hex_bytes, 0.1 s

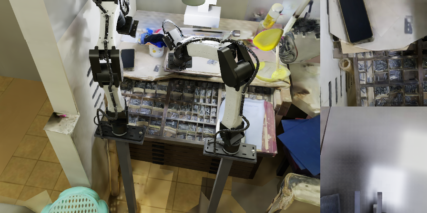R 89 886 1055, 3 81 58, 100 -2 -2, 5. L -152 714 1052, 10 88 46, 98 0 -22, 94. Camera 1020, 0 74 67, 100 0 0

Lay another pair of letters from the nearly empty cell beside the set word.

80E8037F3801810805FBC800800800800800800000
